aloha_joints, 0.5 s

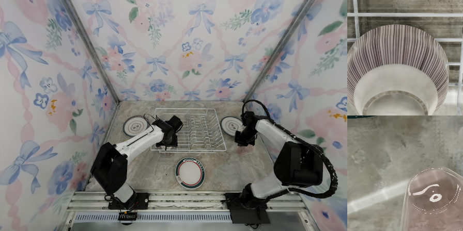R joints -6 96 69 -64 4 18, 286 -342 82, -3 -5 -100, -40 -91 6, 5. L joints -39 96 74 -57 -8 -38, 282 111 107, 21 0 -98, 1 -100 0, 74. Camera -49 75 796, 62 0 -78, 0 -100 0
[-0.674, 1.683, 1.299, -1.002, -0.135, -0.665, 0.79, -0.097, 1.670, 1.202, -1.114, 0.062, 0.313, 0.06]

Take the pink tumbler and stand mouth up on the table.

[-0.663, 1.716, 1.267, -0.961, -0.159, -0.652, 0.78, -0.099, 1.669, 1.160, -1.077, 0.059, 0.313, 0.00]
